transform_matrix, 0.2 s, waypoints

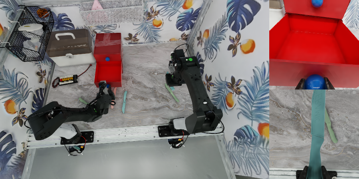R 230 -291 201, 13 1 -99, 2 -100 0, 18. L 290 99 118, 97 -9 -24, -6 -99 12, 28. Camera -147 -48 909, 45 -3 -89, -7 -100 -1
right matrix: 0.991 0.025 0.135 0.230 0.024 -1.000 0.008 -0.291 0.135 -0.004 -0.991 0.201; gripper: 0.018
left matrix: 0.250 -0.064 0.966 0.290 0.096 -0.991 -0.091 0.099 0.963 0.116 -0.241 0.118; gripper: 0.028

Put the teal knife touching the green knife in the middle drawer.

right matrix: 0.990 0.027 0.138 0.229 0.024 -1.000 0.020 -0.289 0.139 -0.017 -0.990 0.202; gripper: 0.005
left matrix: 0.253 -0.004 0.967 0.260 0.019 -1.000 -0.009 0.115 0.967 0.021 -0.253 0.111; gripper: 0.012
